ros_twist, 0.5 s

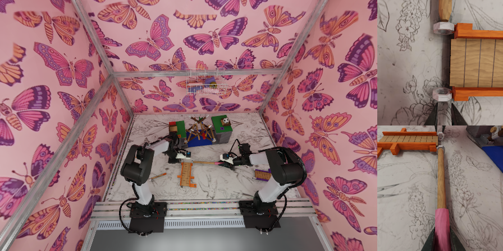R 257 -133 22, 12 85 -51, 99 -9 7, 17. L 281 142 19, -4 -34 -94, -100 10 1, 15. Camera -121 73 886, 64 0 -77, -2 -100 -1

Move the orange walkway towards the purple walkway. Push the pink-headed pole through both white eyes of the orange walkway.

right_twist: {linear: {x: 0.000, y: -0.001, z: 0.000}, angular: {x: 0.00, y: 0.01, z: 0.00}}
right_gripper: {position: 0.000}
left_twist: {linear: {x: 0.000, y: 0.001, z: 0.000}, angular: {x: 0.00, y: 0.00, z: 0.00}}
left_gripper: {position: 0.015}
